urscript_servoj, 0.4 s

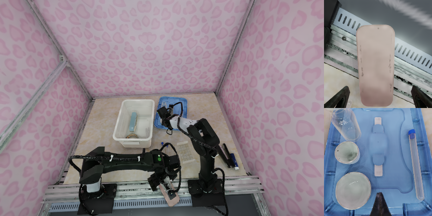R joints 31 110 71 -20 25 35, 424 -133 64, 61 -13 -78, -19 -98 1, 0. L joints -80 109 81 -58 17 71, 10 -70 75, -28 -12 -95, -46 89 2, 94. Camera -136 -77 896, 63 0 -77, -4 -100 -3
servoj([0.5418, 1.9192, 1.2353, -0.3485, 0.4439, 0.6098]) # right
rq_move(255) # right
servoj([-1.4018, 1.9104, 1.4214, -1.0078, 0.2969, 1.2381]) # left
rq_move(2) # left

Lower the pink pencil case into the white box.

servoj([0.5418, 1.9198, 1.2365, -0.3479, 0.4484, 0.6114]) # right
servoj([-1.4044, 1.9031, 1.4239, -1.0034, 0.3258, 1.2493]) # left
rq_move(0) # left
